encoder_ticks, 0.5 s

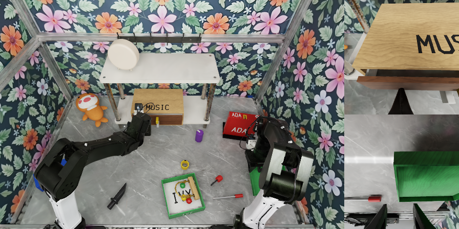R joints -20 100 71 -74 4 -20, 239 -406 81, -23 -1 -97, 1 -100 0, 37. L joints -34 105 64 7 -31 -19, 458 95 134, 87 2 -49, 1 -100 -2, 0. Camera -130 -44 883, 64 -1 -76, 0 -100 1
1826,3182,2859,1210,2095,1822,37,1660,3248,2776,2127,1700,1835,0

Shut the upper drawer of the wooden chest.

1826,3182,2859,1210,2095,1822,38,1685,3294,2856,2127,1731,1852,0
